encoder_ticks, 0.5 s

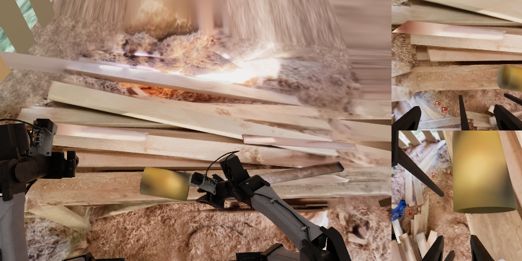R joints 27 81 48 -32 -36 -39, 223 -68 108, 3 68 -73, 96 -21 -16, 35. L joints 12 76 99 -83 7 11, 279 341 315, 49 -1 -87, -2 -100 0, 92. Camera 8 5 979, 48 -7 -88, -4 -100 6
2360,2965,2593,1686,1644,1609,35,2181,2916,3176,1099,2127,2175,92

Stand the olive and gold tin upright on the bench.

2373,2985,2571,1728,1626,1615,34,2181,2916,3176,1099,2127,2175,92
